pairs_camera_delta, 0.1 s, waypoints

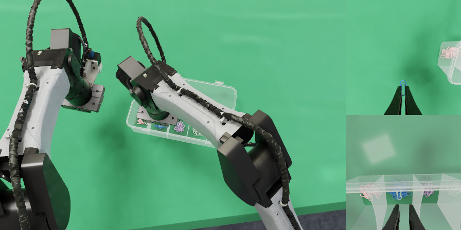R -28 11 806, 7 28 96, 98 18 -12, 15. L -210 -24 764, 4 27 96, 98 19 -9, 7. Camera 797, 0 -41 -91

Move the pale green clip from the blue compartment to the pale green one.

R: position x=-3 y=+4 z=+17 rotation rx=+1.7 ry=-2.0 rz=-0.5 grip=-1 | L: position x=+0 y=+0 z=+0 rotation rx=+0.2 ry=-0.3 rz=+0.0 grip=-7
